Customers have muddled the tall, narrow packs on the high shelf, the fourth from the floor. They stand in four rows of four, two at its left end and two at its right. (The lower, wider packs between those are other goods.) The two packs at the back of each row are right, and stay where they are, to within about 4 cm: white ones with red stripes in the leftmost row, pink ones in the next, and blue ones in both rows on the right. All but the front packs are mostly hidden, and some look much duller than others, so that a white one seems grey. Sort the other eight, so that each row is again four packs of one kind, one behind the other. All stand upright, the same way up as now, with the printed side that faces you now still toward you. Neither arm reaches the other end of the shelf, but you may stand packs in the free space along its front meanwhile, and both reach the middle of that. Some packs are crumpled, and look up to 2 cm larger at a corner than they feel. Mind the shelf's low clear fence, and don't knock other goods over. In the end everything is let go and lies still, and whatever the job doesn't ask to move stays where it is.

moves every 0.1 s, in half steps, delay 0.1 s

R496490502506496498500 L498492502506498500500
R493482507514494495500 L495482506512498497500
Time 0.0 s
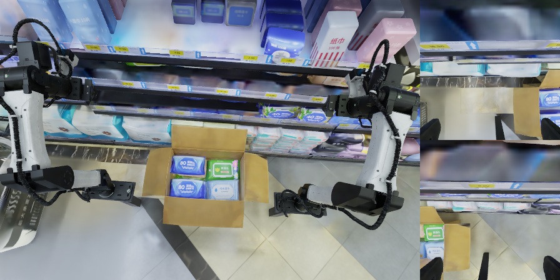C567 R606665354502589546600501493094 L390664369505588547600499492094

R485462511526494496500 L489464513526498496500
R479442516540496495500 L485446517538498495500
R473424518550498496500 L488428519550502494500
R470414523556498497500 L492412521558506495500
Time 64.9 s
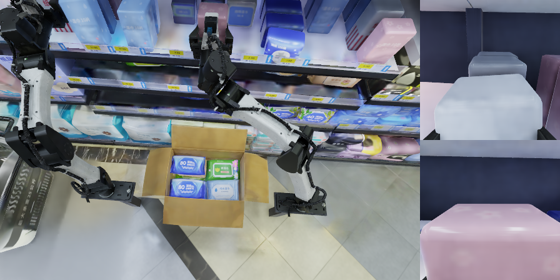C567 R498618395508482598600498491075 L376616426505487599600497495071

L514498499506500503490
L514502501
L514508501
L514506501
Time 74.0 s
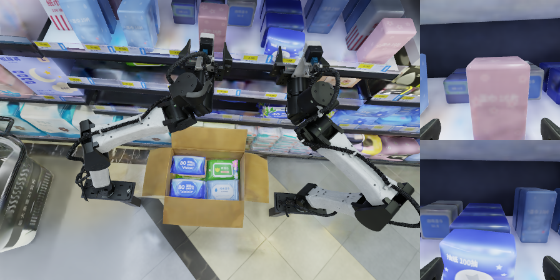C567 R556618372508483598600499492093 L499617378509486599600503492093

L510496505504498496500
L511496507504498496500
L513500507
L513502507
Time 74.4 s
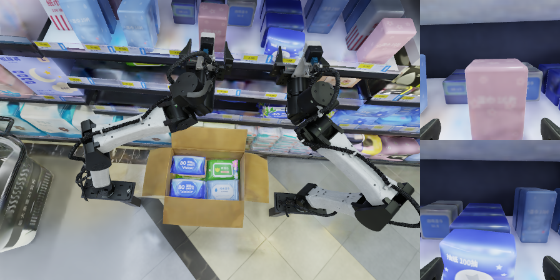C567 R556618372508483598600499492093 L499616378509486599600502492093

L510504505
L504500504
L498494502
L496490500
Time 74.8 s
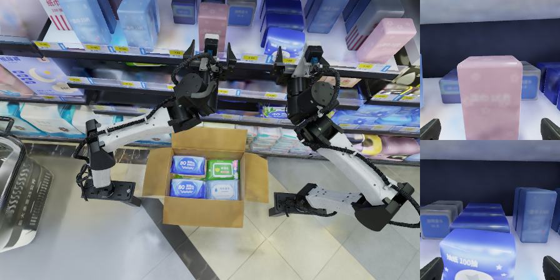C567 R556618372508483598600499492093 L501618378508485599600503492093

L496492500
L498498500
L500502502
L500504502
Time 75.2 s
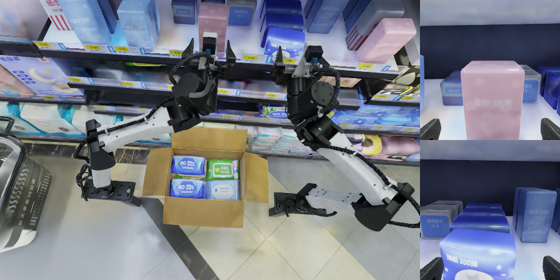C567 R556618372508482598600499492093 L501616378508484598600501492093

L500504502
L500504502
L500504502
L502504502
L505508514
L508510527
L511510541
L511508555
L508504544
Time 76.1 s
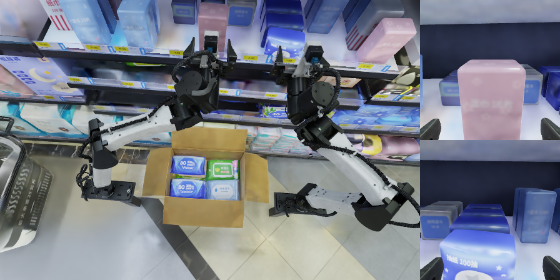C567 R556617372508482598600499492093 L501617381506484599600500494093

L510502525500506504500
L513502507500508504500
L514498503502508502500
L512498503502506502500
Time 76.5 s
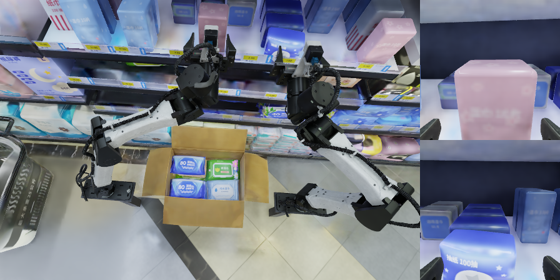C567 R556617372508482598600499492093 L501618385505485599600502495093

L512498503502506500500
L510500501
L506500502
L503502514
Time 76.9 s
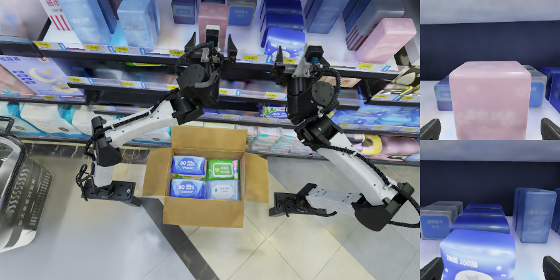C567 R556617372508482598600499492093 L502617385507484598600501493093

L502502524
L501502536
L501502538
L501502534
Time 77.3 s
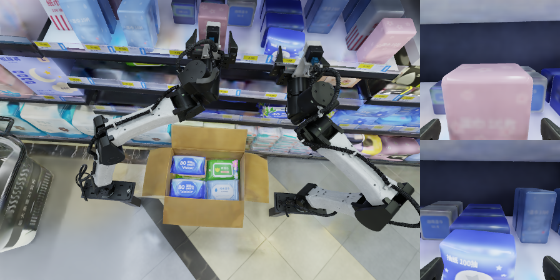C567 R556617372508482598600499492093 L503617389508484598600501492093

L502504526
L502502522
L502502520
L500502520
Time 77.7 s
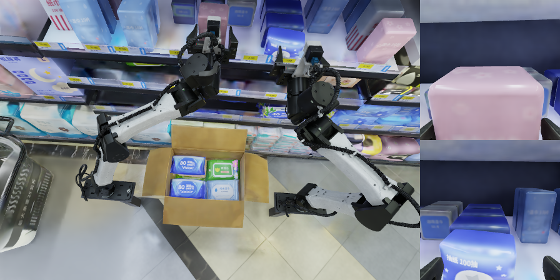C567 R556617372508482598600499492093 L503617393508484598600501492093

L500504520
L497502518
L499502512
L498502506
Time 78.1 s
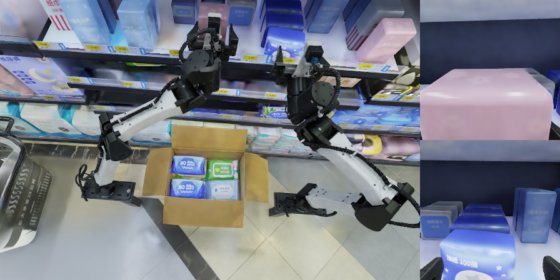C567 R556617372508482598600499492093 L503617396508484598600502492093

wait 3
L496500502
L496500502
L496500500
L496500500
L496500500
L496500500
L496500500
L496500500
L496498498500500500493
L496498498500500500493
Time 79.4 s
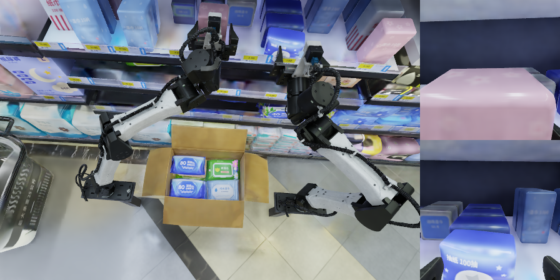C567 R556617372508482598600499492093 L503618397509484598600502492093

L498496496500500500486
L498496496500500500486
L490480495502500500486
L482462495504500500486
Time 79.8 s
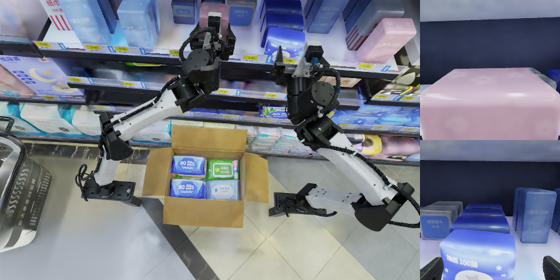C567 R556617372508482598600499492093 L503618397508484598600502492079

L469422486510500499486
L456384480518500499486
L450362472524500494486
L449360468526502494493
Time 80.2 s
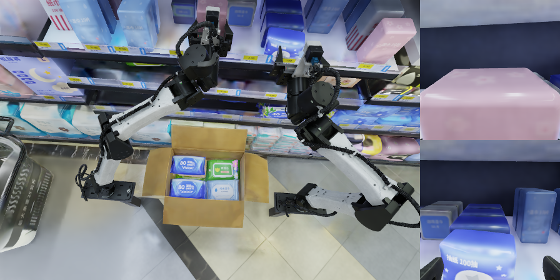C567 R556617372508482598600499492093 L502614397507484598600504493075

L453396468520504498493
L460432471514506503493
L459460467511506507490
L438444453512508499490
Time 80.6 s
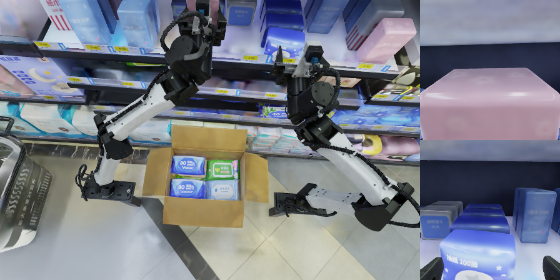C567 R556617372508482598600499492093 L497604396506478597600505495074

L408412433517508487490
L404382432522508474490
L415374439524506470490
L435384447522506472490
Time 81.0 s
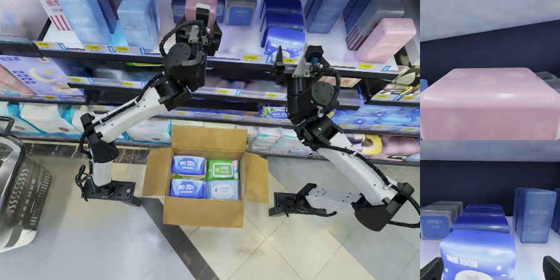C567 R556617372508482598600499492093 L492608394507482598599512495074

L433408443518506478490
L420424432517506483490
L401426420517506485490
L410410425518508478490
